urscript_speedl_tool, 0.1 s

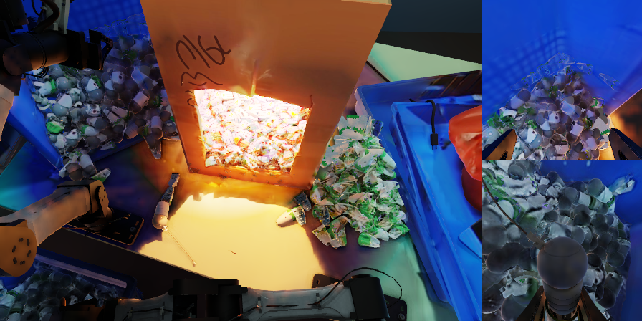R -433 894 21, -72 69 -3, -26 -23 94, 31. L -308 420 517, 22 51 83, 96 2 -27, 92. Camera 1107, 0 87 49, 100 0 0

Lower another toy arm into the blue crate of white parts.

speedl(in_tool([-0.005, -0.002, 0.002, 0.00, 0.00, 0.00]), a=5) # right
rq_move(214) # right
speedl(in_tool([0.000, 0.000, 0.000, 0.00, 0.00, 0.00]), a=5) # left
rq_move(0) # left
